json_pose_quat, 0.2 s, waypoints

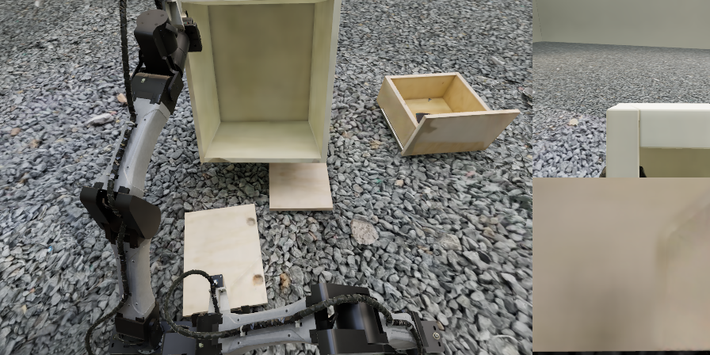R 49 129 17, 45 7 -89, 14 -99 -1, 92. L 617 210 483, 100 -1 8, -1 -100 1, 13. Camera -84 7 828, 57 1 -82, 0 -100 -2
{"right": {"position": [0.049, 0.129, 0.017], "rotation": [0.019, -0.970, -0.066, -0.233], "gripper": 0.092}, "left": {"position": [0.617, 0.210, 0.483], "rotation": [0.006, 0.677, 0.001, 0.736], "gripper": 0.013}}

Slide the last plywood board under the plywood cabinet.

{"right": {"position": [0.082, 0.136, 0.025], "rotation": [0.027, -0.961, -0.056, -0.270], "gripper": 0.093}, "left": {"position": [0.617, 0.211, 0.481], "rotation": [0.006, 0.680, -0.001, 0.733], "gripper": 0.000}}
